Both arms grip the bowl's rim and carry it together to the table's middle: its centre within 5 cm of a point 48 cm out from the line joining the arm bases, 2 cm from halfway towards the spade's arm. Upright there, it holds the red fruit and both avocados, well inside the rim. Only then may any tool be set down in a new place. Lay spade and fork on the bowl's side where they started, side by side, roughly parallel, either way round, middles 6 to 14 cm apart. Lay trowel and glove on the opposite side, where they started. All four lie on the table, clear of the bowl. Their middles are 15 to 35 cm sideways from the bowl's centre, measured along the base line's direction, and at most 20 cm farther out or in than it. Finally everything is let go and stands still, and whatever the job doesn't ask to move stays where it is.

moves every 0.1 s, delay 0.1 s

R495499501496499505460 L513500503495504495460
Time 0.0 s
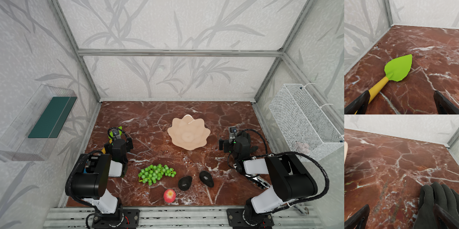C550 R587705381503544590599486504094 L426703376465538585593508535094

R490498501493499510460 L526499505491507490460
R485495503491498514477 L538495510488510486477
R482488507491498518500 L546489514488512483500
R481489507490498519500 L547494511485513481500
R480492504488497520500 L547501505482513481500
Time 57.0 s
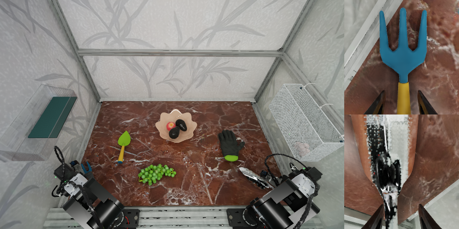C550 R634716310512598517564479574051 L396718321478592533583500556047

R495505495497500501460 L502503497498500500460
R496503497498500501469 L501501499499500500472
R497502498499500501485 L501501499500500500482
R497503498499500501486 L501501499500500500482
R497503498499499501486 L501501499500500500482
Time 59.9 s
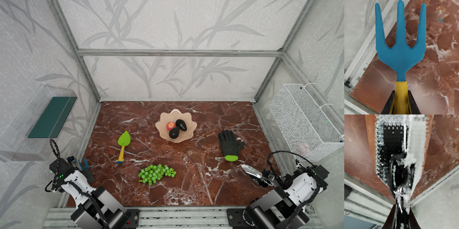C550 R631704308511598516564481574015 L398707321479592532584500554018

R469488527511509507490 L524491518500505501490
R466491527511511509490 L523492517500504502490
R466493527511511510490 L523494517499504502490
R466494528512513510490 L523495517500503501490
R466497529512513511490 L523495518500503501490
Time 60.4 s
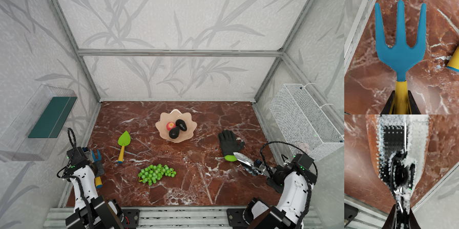C550 R619699319507595530567473569015 L409704331484592536591499542018

R468499528511513510490 L521496517500502502490
R470502529507516508490 L522497518499502502490
R470504530502519506490 L522499519499502502490
R474504530499521503490 L520498519500502502490
R479503531497525500490 L519498520501503502490
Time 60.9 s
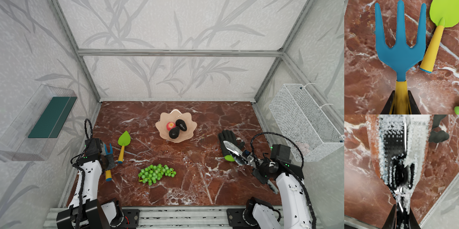C550 R601697330499593536573477564015 L423704340489593536595499531018

R483498536498528498490 L519497523502503502490
R484494538501527497490 L519497525502503503490
R483495539502527496490 L520497527503503503490
R480496537501526496490 L520498527503504503490
R479497535500524497490 L519498526503503503490
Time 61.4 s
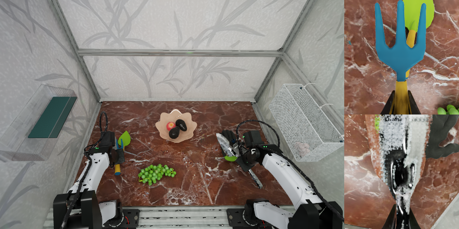C550 R590698341506597525585482549015 L433704348493593535598499522018

R478499534499523497490 L520498527503504503490
R478501531498523497490 L521498528504504503490
R478502527497521496490 L520499527504504502490
R477505525496520496490 L521500527504504502490
R476506523495520496490 L522501527504505502490
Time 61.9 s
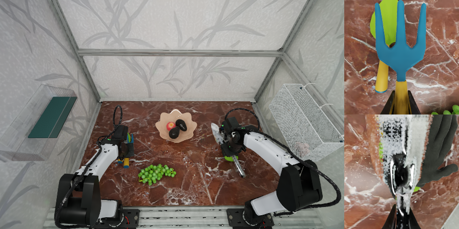C550 R578698356511598518594483531015 L444704357496593536599499512018

R477507522495519496490 L522502527504505502490
R478512521494519496490 L520508526504506502490
R479516518493519495490 L518513525503506502490
R480519515493518495490 L517516523503506502490
R484528509493516495490 L512522518504505502490
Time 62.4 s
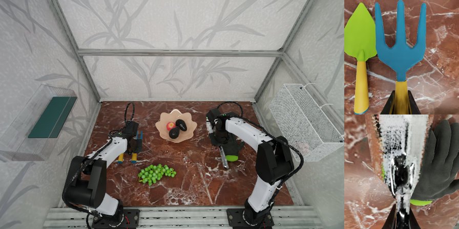C550 R567701367514598510598484515015 L452709365499593536600499504018

R488535504493515496490 L507527515505504502490
R492537501493514496490 L503529511505503502490
R496534498495510497490 L501525504503502502490
R497528497497506497490 L500515500502502502490
R498517496499503498490 L499506501502502502490
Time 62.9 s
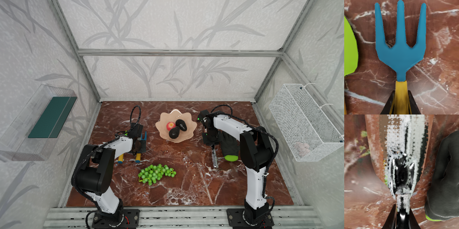C550 R563714371517598500598483502015 L455717369501593538600499501018

R499513495499502498490 L498504499502502502490
R501511493498502497490 L498505497501502503490
R502511491497501497490 L498506497501501503490
R502511490497501497490 L498505496500501502520
R502511490497501497490 L497503497500501502520
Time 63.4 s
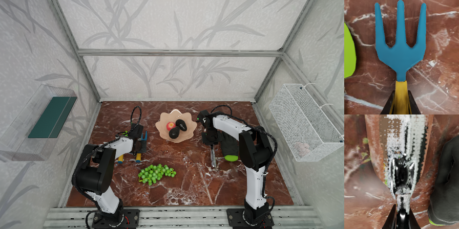C550 R562714372516599502599484500015 L456718370501592539600499500019

R502510491497501497490 L497501499500500502517
R502507493498501497490 L498501499
R503503496 L498501499
R503502496
R504501496498500498524
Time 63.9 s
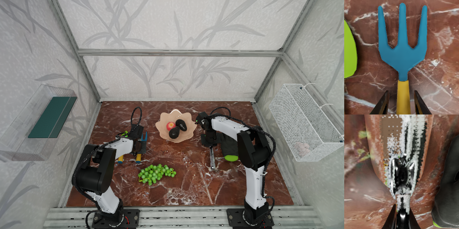C550 R561716371518598501598482499015 L455718370499592540600501499037

R504501497498499498524
R503501497498499499520
hold
hold
hold
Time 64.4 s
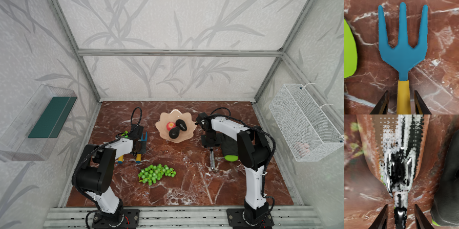C550 R562717370519598499598481499038 L455718370499592540600501499037

R496481502 L500479499
R493463502 L500457499
R489451503 L501447500
R487448504 L502441505503500499500
R490456498 L501456500
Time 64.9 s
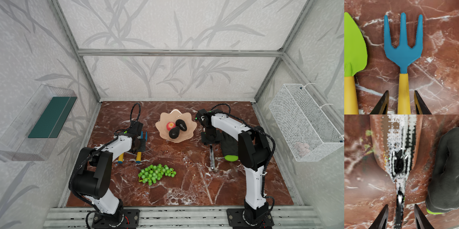C550 R560709371519598499598481501038 L455710370499592540600501499037

R494463496 L499471494
R497474496 L499482493
R497481498 L500484497
R497486500503502501500 L501484501
R496487502504502502500 L501483503
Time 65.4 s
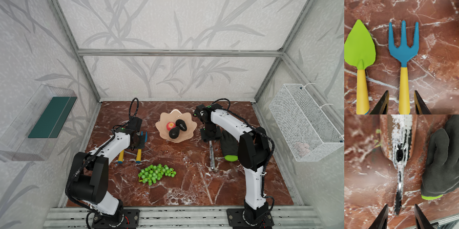C550 R559701370521598497598479502038 L455704368498593537600502499037

R495487504504501502500 L502483504503500499500
R495487504504501502500 L502483505503500499500
R496487504504501502500 L502485505503500499500
R497490503504501502500 L501491502
R499493501 L500498499
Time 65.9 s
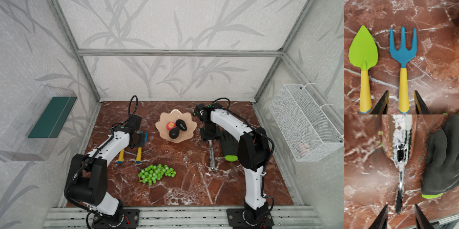C550 R558700370520598498598480500038 L455700370499592540600501499037

R499494501
R499497501
hold
hold
hold
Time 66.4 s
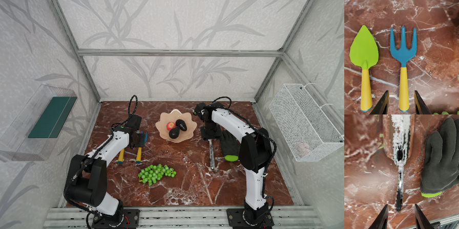C550 R558698370519598500598481499038 L455700369499592539600502499037

hold
hold
hold
hold
hold
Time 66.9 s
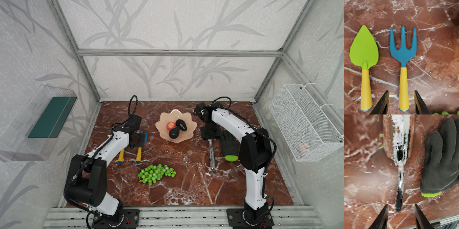C550 R558698370519598500598481499038 L455700369499592539600502499037

hold
hold
hold
hold
hold
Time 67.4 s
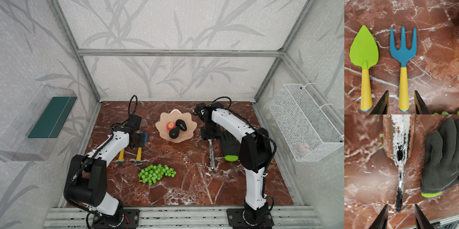C550 R558698370519598500598481499038 L455700369499592539600502499037

hold
hold
hold
hold
hold
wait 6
done
